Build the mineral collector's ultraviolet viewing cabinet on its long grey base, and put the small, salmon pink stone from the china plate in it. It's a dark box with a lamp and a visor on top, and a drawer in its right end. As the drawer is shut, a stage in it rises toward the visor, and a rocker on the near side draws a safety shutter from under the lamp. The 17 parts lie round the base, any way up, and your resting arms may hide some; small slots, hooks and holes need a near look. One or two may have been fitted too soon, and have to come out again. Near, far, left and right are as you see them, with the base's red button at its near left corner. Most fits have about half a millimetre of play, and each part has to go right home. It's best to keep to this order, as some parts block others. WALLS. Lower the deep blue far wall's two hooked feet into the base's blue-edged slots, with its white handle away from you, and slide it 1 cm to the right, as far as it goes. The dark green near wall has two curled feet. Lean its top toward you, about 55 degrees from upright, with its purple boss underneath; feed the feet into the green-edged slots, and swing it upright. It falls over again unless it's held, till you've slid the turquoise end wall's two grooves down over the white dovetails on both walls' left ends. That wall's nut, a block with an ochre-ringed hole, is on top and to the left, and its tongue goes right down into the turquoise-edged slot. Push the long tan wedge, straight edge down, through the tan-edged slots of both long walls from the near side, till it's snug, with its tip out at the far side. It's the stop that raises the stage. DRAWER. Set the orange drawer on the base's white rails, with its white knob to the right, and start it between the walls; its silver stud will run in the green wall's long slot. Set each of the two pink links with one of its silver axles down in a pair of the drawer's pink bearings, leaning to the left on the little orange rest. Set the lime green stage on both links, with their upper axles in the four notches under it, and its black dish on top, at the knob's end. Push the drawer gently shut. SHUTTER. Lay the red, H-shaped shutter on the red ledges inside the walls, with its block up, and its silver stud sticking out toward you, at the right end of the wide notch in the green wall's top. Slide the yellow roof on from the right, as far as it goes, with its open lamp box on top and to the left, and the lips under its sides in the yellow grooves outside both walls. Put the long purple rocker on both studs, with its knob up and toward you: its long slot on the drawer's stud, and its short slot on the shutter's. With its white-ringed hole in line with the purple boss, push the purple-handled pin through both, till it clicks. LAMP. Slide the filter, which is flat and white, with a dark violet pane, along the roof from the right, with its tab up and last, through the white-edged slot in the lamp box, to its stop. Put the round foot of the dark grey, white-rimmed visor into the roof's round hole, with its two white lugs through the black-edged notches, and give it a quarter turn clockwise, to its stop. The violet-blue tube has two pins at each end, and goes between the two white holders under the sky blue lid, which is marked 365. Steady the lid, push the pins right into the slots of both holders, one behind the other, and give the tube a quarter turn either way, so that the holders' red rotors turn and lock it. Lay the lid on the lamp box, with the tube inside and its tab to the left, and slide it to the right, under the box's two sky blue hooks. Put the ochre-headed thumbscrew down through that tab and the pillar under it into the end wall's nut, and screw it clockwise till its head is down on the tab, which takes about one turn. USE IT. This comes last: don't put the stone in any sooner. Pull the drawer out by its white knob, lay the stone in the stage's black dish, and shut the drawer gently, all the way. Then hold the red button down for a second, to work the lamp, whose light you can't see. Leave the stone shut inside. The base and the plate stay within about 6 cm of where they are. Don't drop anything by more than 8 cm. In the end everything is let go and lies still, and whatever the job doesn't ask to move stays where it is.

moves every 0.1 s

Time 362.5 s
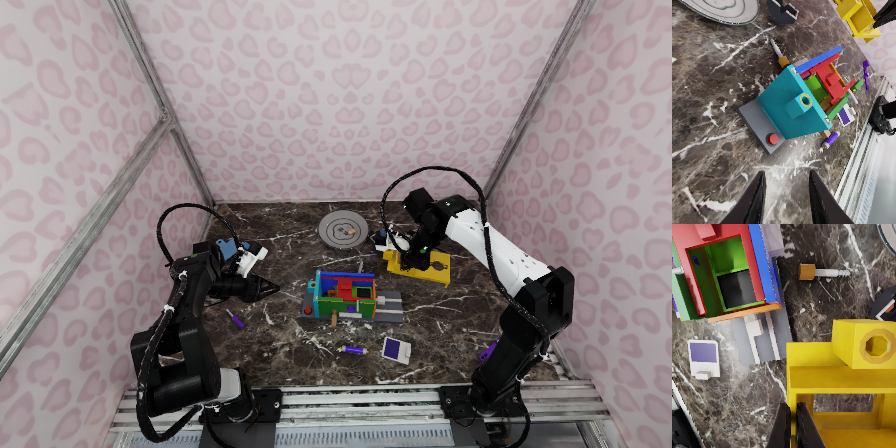C549 R542678354475597504523502597004 L456681344578557524559443442033

R471488437506486509497
R477498452505489507497
R480507465504492506497
R487513479501495503497
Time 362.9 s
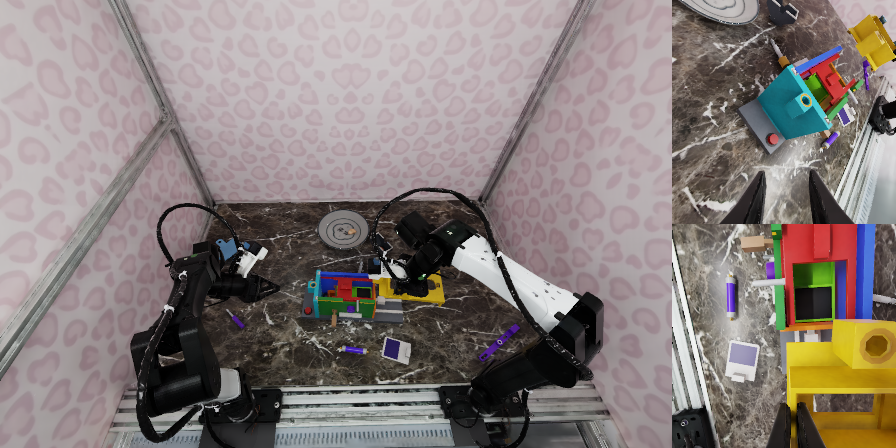C549 R536678338471596503510500599004 L456681344578557524559443442033

R492515487500497501497
R495507495
R497502498502500503497
R498499500502500503497
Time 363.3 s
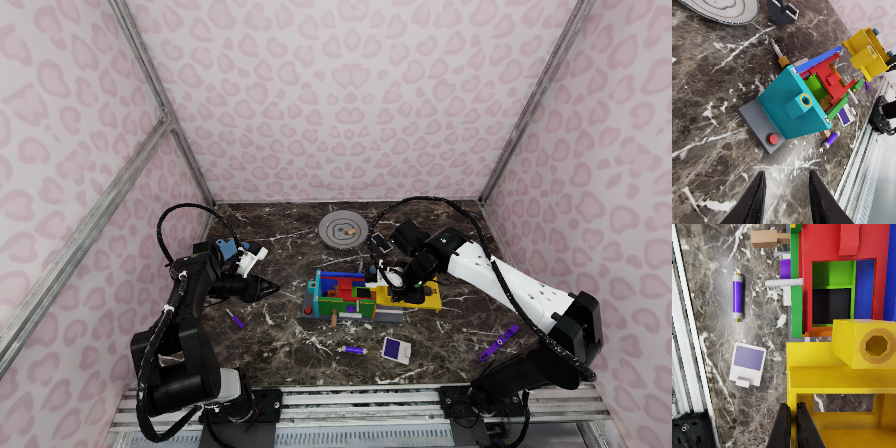C549 R534682335471596500508502600004 L456681344578557524559443442033

R499498500502500502497
R499497499
R499497499
R499497499
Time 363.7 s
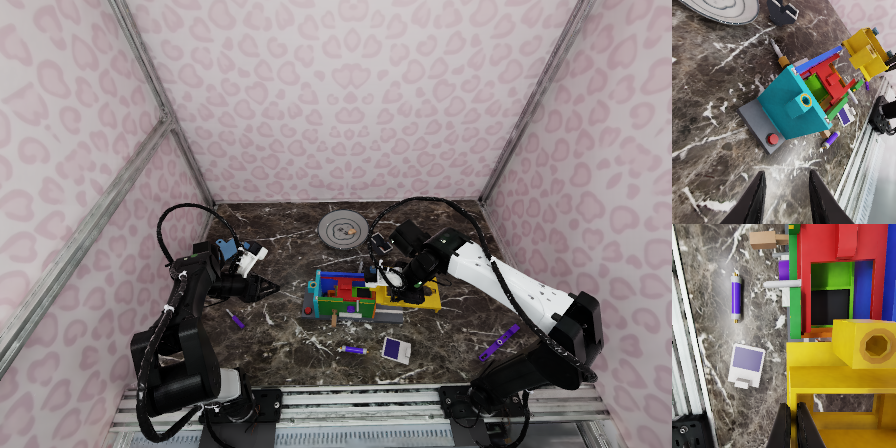C549 R534682335471596501508501600004 L456681344578557524559443442033

R499497499
R499498499
hold
hold
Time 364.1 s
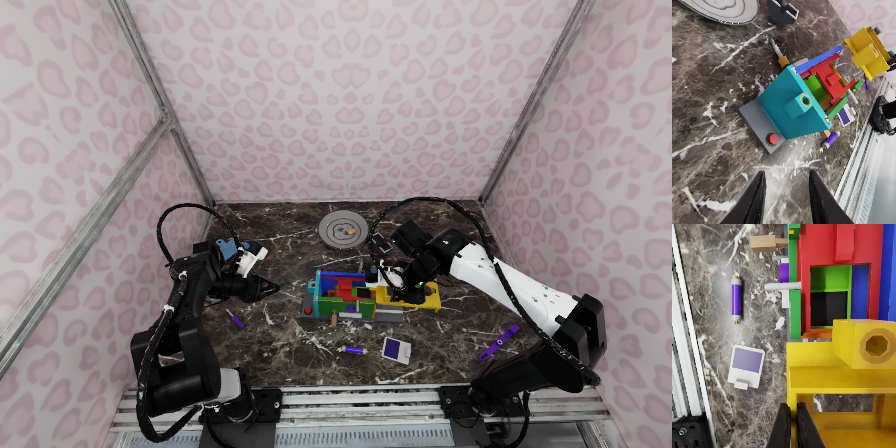C549 R534681335470595502508500600004 L456681344578557524559443442033

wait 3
R498501501
R495502503501500500497
R495502503
R495503503
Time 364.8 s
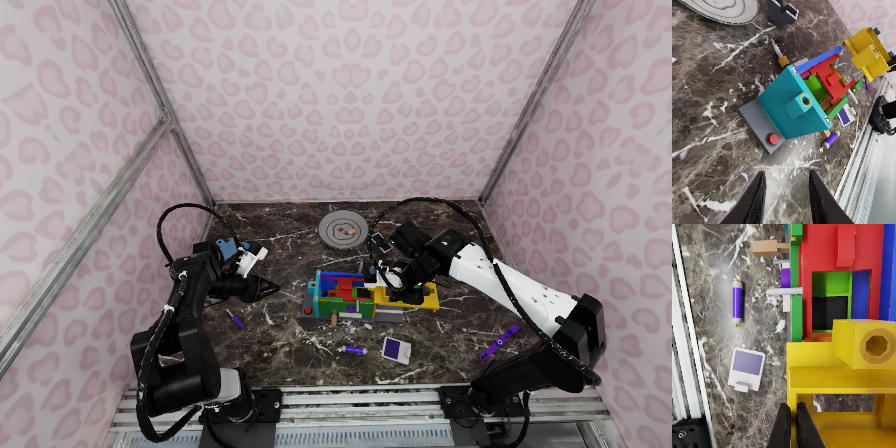C549 R533681335469595503508500600004 L456681344578557524559443442033

R495505503500499499497
R496505503
R497505503
R499505503
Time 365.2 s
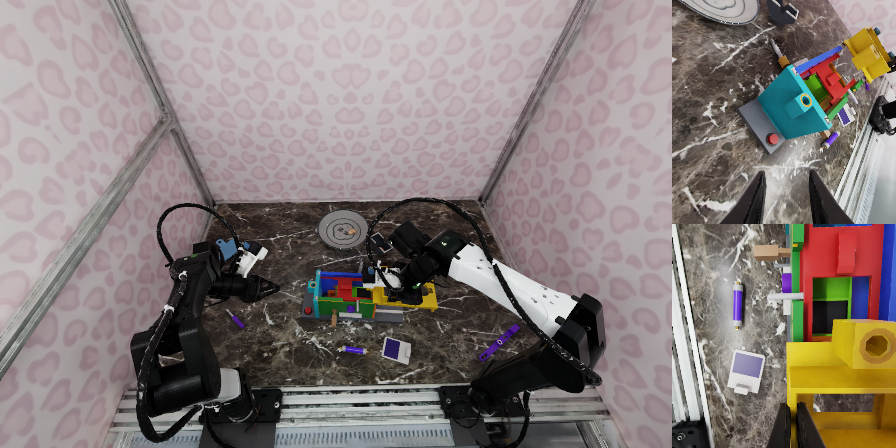C549 R532681335468595503507499600004 L456681344578557524559443442033

R499505504
R499505504
R499505504
R499504503
R499501503
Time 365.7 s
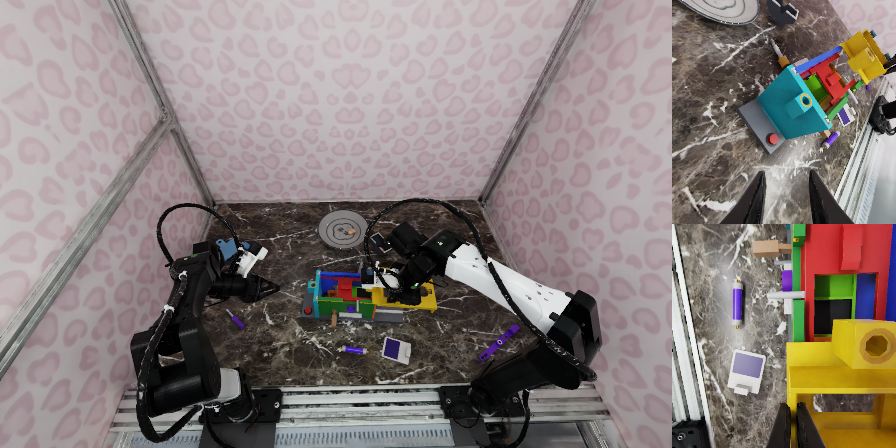C549 R532683335470595501507501600004 L456681344578557524559443442033

R500499503
R500498503
R500498502
R500499502
hold
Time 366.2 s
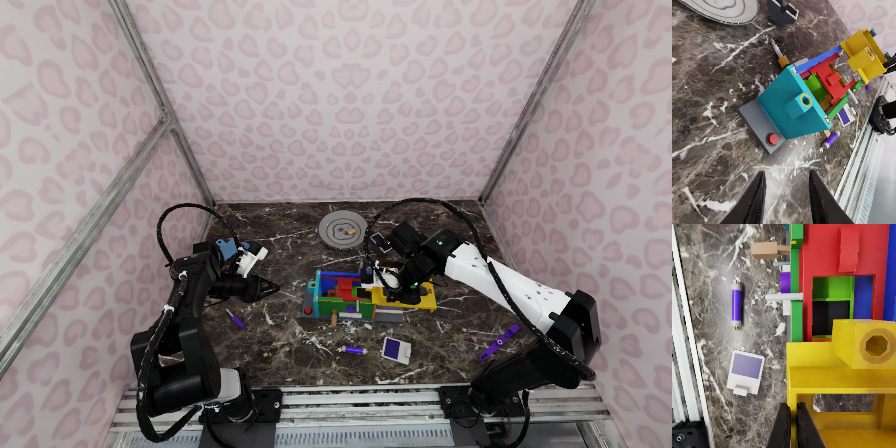C549 R532682335470595502507501600004 L456681344578557524559443442033

hold
hold
R498501501
R496503500
R496503500
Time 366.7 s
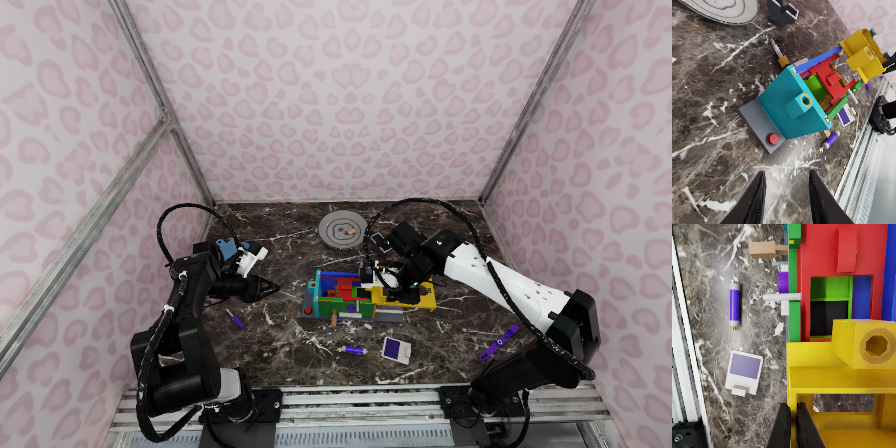C549 R531683336470595502507500600004 L456681344578557524559444442033

R497502499
R498502499
R497502499
R496502499
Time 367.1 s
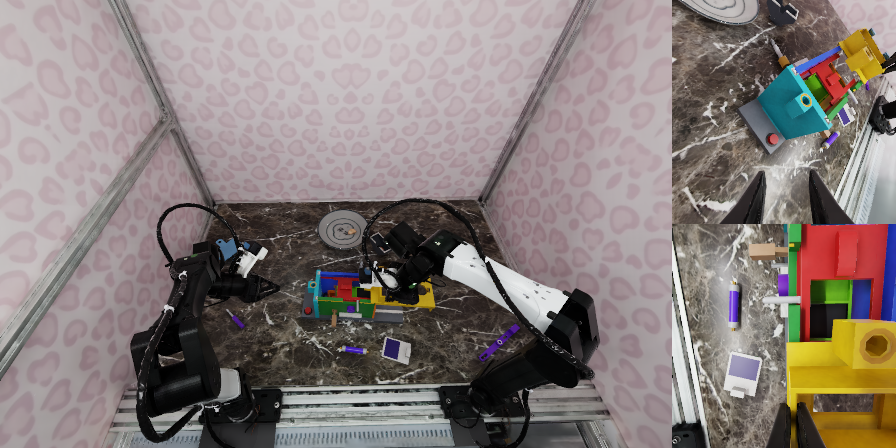C549 R531683336470595503506499600004 L456681344578557524559444442033

R494501499
R492501499
R490501499
R488501499
